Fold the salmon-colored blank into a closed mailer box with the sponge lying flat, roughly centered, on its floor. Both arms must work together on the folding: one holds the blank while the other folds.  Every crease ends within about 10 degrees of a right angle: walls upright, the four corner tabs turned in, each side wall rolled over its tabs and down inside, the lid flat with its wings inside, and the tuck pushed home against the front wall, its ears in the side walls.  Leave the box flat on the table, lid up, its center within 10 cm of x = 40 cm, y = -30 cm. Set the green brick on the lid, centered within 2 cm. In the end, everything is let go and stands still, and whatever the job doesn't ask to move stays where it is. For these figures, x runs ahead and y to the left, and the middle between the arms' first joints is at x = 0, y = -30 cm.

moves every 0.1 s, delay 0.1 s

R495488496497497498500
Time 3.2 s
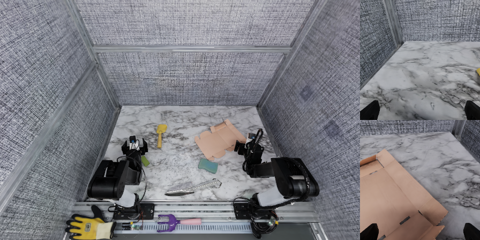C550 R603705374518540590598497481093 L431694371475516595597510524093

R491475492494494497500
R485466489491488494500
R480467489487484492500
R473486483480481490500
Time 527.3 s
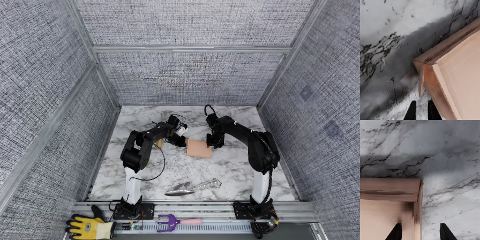C550 R549711366491600500599509487041 L507714373555583504570457444013

L498476513514508494500
L497476514515509494500
L497476515515509494500
L497477513513507494500
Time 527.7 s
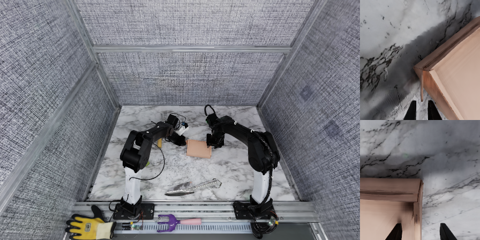C550 R549711366491600500599509487041 L507713375557582507565460435013

L497478510510505495500
L497479508508504496500
L497480506506502496500
L497480506506502496500
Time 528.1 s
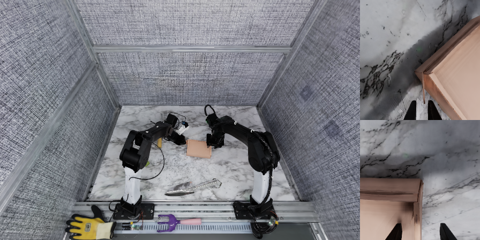C550 R549711366491600500599509487041 L507713376559581508562462432013

L497480506506501496500
L497482506505501497500
L499486504504501498500
L500494501
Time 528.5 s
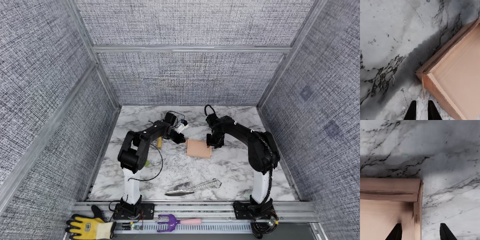C550 R549711366491600500599509487041 L506708378561578511560463429013

hold
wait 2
L503504501
L506507502
L508511503
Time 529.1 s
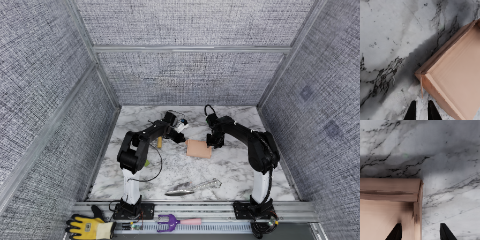C550 R549711366491600500599509487041 L507708378562578511560463429013

L510514503
L509518504498504498500
L509521503497508496500
L508521502496509496500
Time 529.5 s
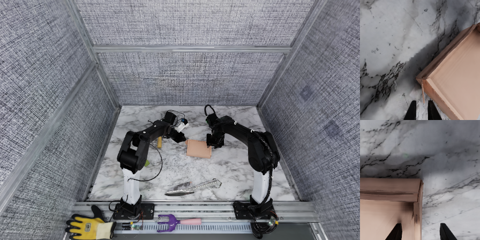C550 R549711366491600500599509487041 L508709379564576511557463427013

L509518500496512494500
L506515501496515492500
L504515500496513493500
L502517496495514493500
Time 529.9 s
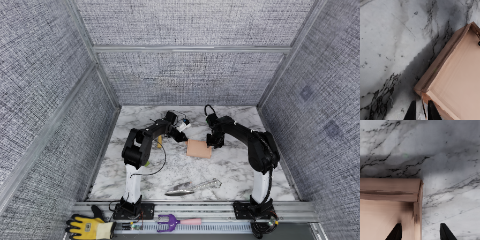C550 R549711366491600500599509487041 L511710382570571503545460420013

L503517492494516493500
L503516491494513495500
L501515490493509497500
L499514488493505499500
